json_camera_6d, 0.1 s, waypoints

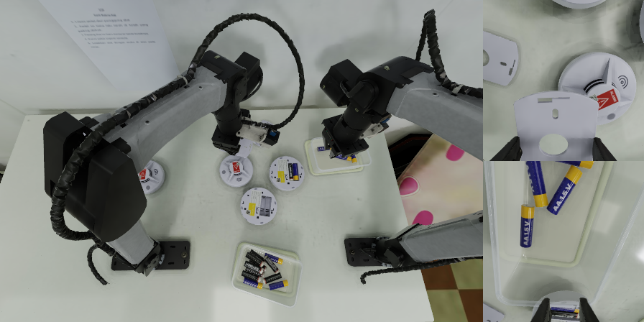R 237 -26 566, 0 43 90, 32 85 -41, 24. L -16 -50 580, 11 40 91, -30 89 -35, 59. Camera 624, 0 -33 -94
{"right": {"position": [0.237, -0.026, 0.566], "rotation": [0.946, -0.295, 0.134, 0.324, 0.855, -0.406], "gripper": 0.024}, "left": {"position": [-0.016, -0.050, 0.580], "rotation": [0.947, 0.241, -0.214, -0.304, 0.886, -0.350], "gripper": 0.059}}

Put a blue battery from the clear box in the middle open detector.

{"right": {"position": [0.260, -0.038, 0.560], "rotation": [0.988, -0.142, 0.067, 0.157, 0.899, -0.408], "gripper": 0.024}, "left": {"position": [0.020, -0.043, 0.568], "rotation": [0.934, 0.271, -0.232, -0.336, 0.886, -0.319], "gripper": 0.055}}
